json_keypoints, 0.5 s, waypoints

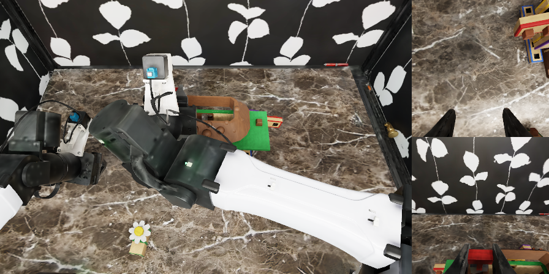R 332 71 338, 98 -5 -20, -5 -100 1, 26. L 280 282 145, 49 -8 -87, -17 -98 0, 56. Camera 1 5 712, 53 1 -85, 0 -100 -1
{"right": {"points": [215.1, 76.8, 362.7, 333.5, 94.5, 338.0, 331.4, 48.1, 338.4]}, "left": {"points": [220.6, 292.3, 249.1, 272.9, 244.9, 144.9, 286.1, 319.9, 145.3]}}

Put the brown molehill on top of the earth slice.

{"right": {"points": [214.5, 76.8, 350.1, 332.3, 82.0, 325.7, 331.5, 62.0, 325.9]}, "left": {"points": [220.6, 292.2, 249.2, 272.8, 244.4, 144.9, 286.2, 320.4, 145.3]}}
